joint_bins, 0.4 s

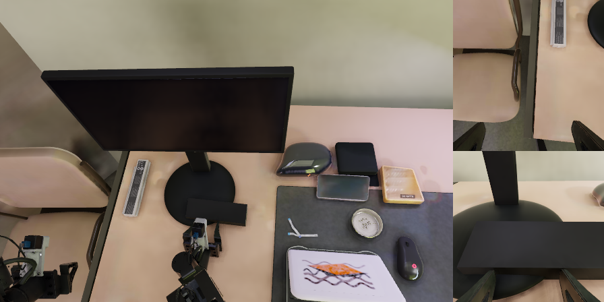R joints 38 130 44 68 41 12, 426 -35 25, 97 -8 -24, -8 -100 1, 67. L joints 26 58 50 -47 14 19, 256 311 182, 60 4 -80, 6 -100 0, 90. Camera 142 -205 985, 49 11 -86, 7 -99 -9

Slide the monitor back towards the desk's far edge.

124 133 138 122 126 128 187 128 128 128 128 128 128 248
